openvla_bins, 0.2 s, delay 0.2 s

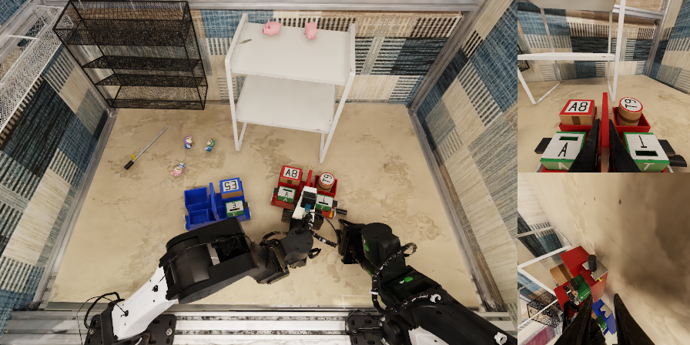R 225 149 720, -21 -32 92, -10 95 31, 30. L 130 54 723, 25 -83 50, 97 21 -14, 8. Camera 744, -1 -52 -86

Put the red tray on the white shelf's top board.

128 128 128 128 128 129 81 128 128 128 128 128 128 0
